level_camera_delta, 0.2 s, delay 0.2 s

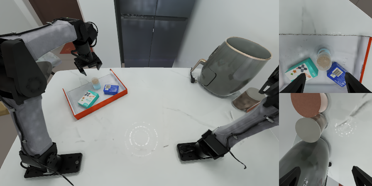R 572 339 315, 7 98 19, -74 18 -64, 92. L -249 431 469, -10 98 16, 79 -2 61, 70. Camera 568, 3 80 60, 100 -4 0

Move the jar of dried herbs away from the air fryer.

R558560537497543514500 L498499500499498503499
